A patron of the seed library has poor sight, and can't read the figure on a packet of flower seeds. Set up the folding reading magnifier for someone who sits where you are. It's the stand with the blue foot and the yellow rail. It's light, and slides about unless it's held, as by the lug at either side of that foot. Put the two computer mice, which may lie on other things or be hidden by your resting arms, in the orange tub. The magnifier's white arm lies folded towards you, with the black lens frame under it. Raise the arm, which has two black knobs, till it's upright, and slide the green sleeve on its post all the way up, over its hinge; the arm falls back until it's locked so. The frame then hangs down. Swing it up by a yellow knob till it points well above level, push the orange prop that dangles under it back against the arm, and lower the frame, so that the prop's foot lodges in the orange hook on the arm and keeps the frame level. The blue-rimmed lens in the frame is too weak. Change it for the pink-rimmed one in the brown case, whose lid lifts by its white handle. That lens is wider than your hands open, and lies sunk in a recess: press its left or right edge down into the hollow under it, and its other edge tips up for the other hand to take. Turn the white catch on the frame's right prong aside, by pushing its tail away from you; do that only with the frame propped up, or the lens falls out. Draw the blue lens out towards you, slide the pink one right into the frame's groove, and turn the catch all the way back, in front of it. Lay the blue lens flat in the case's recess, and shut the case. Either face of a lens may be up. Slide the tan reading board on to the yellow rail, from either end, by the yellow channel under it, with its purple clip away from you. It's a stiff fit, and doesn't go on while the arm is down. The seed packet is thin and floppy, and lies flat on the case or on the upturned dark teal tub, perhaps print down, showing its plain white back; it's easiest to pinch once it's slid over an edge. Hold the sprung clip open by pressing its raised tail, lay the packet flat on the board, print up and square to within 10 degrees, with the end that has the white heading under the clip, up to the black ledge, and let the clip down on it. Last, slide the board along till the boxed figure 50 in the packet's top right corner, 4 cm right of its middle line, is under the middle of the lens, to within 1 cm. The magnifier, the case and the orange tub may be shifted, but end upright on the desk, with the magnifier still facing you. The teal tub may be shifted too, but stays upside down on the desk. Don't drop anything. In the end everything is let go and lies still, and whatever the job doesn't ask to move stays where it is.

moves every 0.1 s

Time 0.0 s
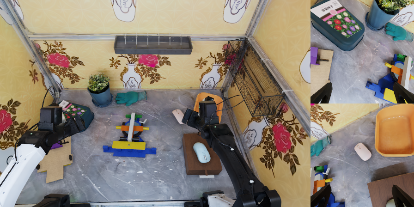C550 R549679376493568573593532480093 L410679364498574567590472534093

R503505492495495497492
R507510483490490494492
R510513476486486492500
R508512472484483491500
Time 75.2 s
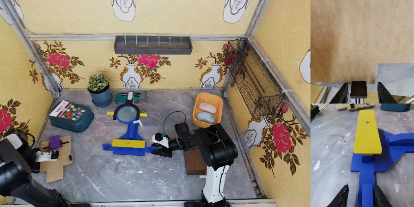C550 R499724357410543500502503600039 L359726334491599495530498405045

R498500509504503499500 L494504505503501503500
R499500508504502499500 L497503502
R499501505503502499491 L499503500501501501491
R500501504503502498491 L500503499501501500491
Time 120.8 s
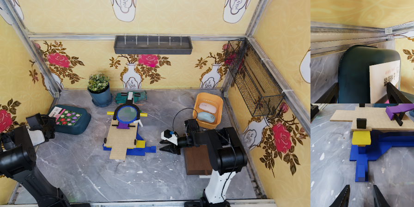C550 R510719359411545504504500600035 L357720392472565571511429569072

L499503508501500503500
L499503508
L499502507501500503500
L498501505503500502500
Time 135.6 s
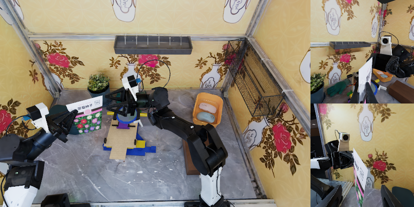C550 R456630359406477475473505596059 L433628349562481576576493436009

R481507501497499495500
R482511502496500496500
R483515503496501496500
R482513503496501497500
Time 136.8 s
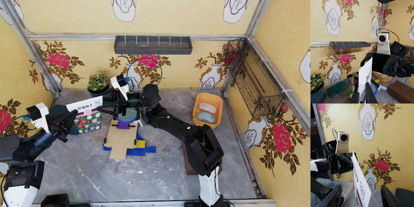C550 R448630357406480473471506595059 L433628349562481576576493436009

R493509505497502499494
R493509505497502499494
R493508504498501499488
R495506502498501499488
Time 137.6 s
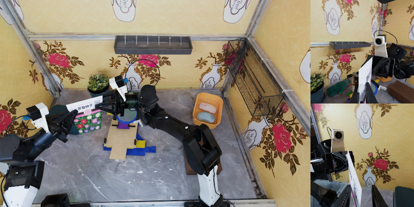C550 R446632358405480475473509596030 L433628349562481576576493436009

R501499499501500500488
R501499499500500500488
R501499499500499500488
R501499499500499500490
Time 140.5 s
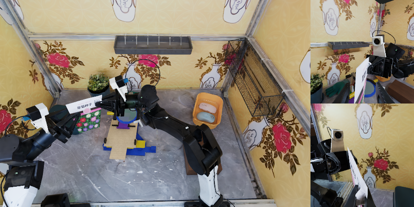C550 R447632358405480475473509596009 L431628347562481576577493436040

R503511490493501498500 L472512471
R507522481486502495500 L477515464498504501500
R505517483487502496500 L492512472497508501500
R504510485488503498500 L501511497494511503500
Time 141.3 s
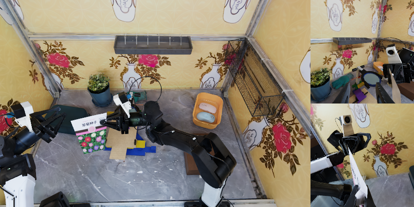C550 R451646345403486482478538590009 L420630350567489574573493433040

R505514481486505498500 L495517542493505510500
R506514481486505498500 L498520540494506511500
R506515481485505498500 L501523539494507511500
R505516481485506497500 L503527537494508511500
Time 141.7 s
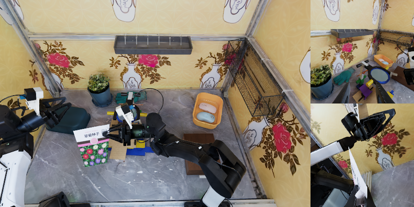C550 R454653336402489486483553583009 L419635366572500569569494428040

R505516481485506497500 L506529534495509511500
R505516481485506497500 L507531532495509511500
R505518482484505497500 L509533531495509510500
R505520483483505496500 L511536528495510510500
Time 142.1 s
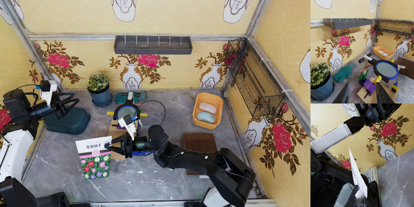C550 R456659327401492491488567574009 L422643378578511561562497422040

R505521483483505496500 L512538525496511509500
R505520483483506496500 L513539523496511509500
R505519485484506496500 L515541520496512509494
R505519487484506496500 L516541517496512508494
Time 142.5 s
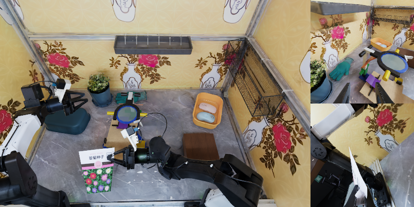C550 R459666319400497494494579562009 L426655387583520551553499415036

R505520488483506496500 L517542514496512508488
R505521489483506496500 L517544511496512507488
R505521491483505496500 L518544509496513506488
R505520493483505496500 L518544507496513505488
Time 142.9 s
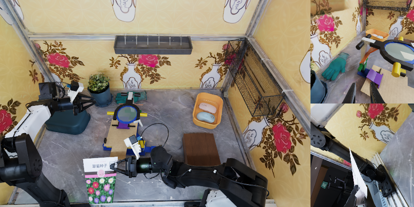C550 R461673313400503498501588547009 L432667393587528540542500409019

R505520496483505496500 L518545504496513505488
R505520497483505496500 L518545501497513504491
R505520499484505496500 L518545499497512503493
R504520510484504496500 L517546497497512503495
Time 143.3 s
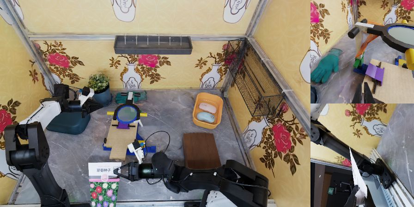C550 R463680311400509501508595531009 L438681395590533529530500405002

R504519520484504496500 L517546497497512502500
R504521527484504496500 L516545497497512502500
R503522533485502496500 L521540496497510501500
R501520535486500497500 L526534496496508501500
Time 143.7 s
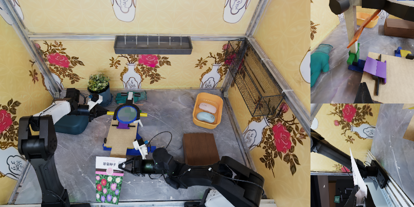C550 R466688321401516506517598514009 L444695396591537518520499402000

R500514538488498498500 L530529496497507500500
R496502525493497501500 L522521497497505500500
R496501524493496501500 L510516497496502499500
R497506527492496500500 L501512496495500499500
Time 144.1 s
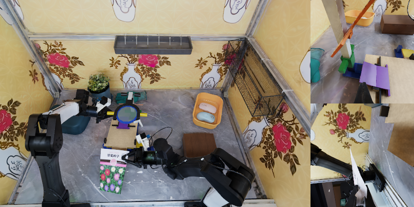C550 R467691331402518506519598504009 L452699396592537513514502401000

R498512538490497498500 L498509496494499499500
R499510529493498499500 L498509495494500499500
R497510520496496500500 L498509494493500498500
R497512516498496501500 L498509494493500498500
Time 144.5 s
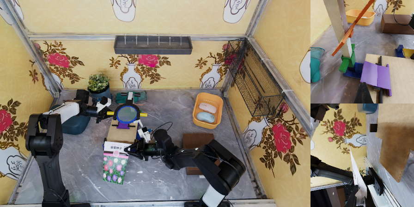C550 R468695341402521506521598496009 L451700397592538513514501401000

R496515522499496501500 L498506494495500498500
R497514527501497502500 L499503495496500498500
R497509529503497502500 L500500496
R496506528505497502500 L501498498
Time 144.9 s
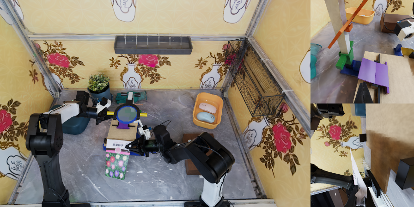C550 R468700349403523505522597492009 L451702396592538512514497401000

R497505529506496499500 L501498498
R497507529504496496500 L500498499
R499510530503496494500
R500514529501496492500
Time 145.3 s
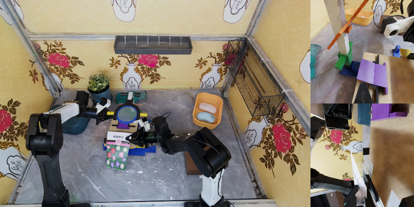C550 R468699359403525506525597497009 L451701395592537512514496401000

R501517518500496493500
R501519514499497493500
R500519512499496493500
R500517516499497494500
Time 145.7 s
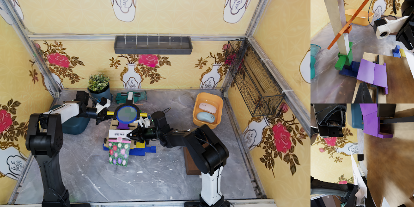C550 R468701364405532505531595496009 L451701395592537512514496401000

R500514514500497496500
R500516509500497497500
R499517506500497497500
R499517507500497498500
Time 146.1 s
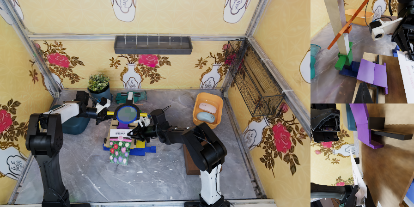C550 R468704366407535504535593496009 L451701395592537512514496401000

R499515508
R499515509
R499515508501498500500
R498511507
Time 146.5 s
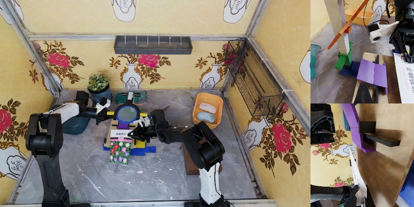C550 R469706367407536503536593495009 L451701395592537512514496401000

R498510506
R499510506
R499510506
R499510506
R499510506
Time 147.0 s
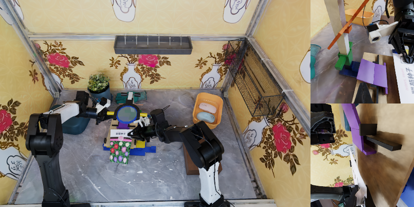C550 R468707368407536503536593496009 L451701395592537512514496401000

R499510504
R500506501
R499497501
R499494501
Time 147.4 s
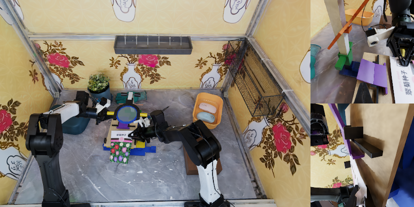C550 R468710368407537502537593495009 L451701395592537512514496401000

R499494501
R499494501
R499495501
R499495501
R499496501
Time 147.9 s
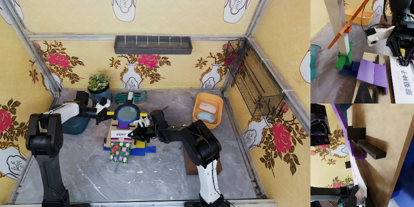C550 R468710368407537502537593496009 L451701395592537512514496401000

R499497500
R500498500
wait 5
R500499499497500500500 L509503502
R500499500495500500500 L518507503
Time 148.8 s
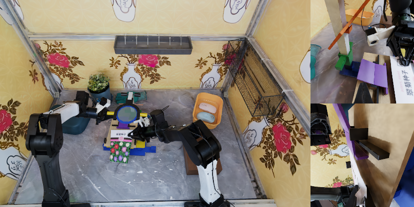C550 R468709369407536502536593497009 L451701396592536512515497401000

R500500500493500500500 L525510504
R500502499491500499500 L531513504500501501500
R501505497490500499500 L523516504
R501508496488500499500 L512518505
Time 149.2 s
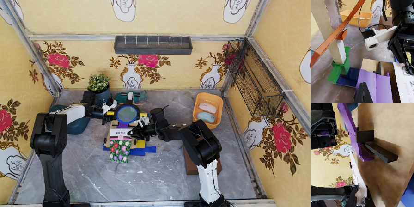C550 R468707369406535500535594493009 L459703396593536510512496401000

R502509497490500498500 L503520504
R501509497492500498500 L500521503
R501511497494500498500 L500516502
R501512497494500498500 L500514502
